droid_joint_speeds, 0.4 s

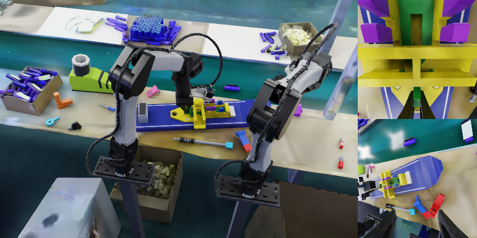R joints -29 81 72 -71 -35 -19, 281 -268 189, 41 43 -81, -2 -88 -48, 64. L joints -28 103 71 -53 6 48, 290 45 53, 2 -12 -99, -97 -23 0, 10. Camera -579 -89 970, 66 12 -74, 19 -98 0

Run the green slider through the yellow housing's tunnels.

[0.00, 0.00, 0.00, 0.00, 0.00, 0.00, 0.32, 0.00, 0.00, -0.01, 0.00, -0.01, -0.01, 0.76]
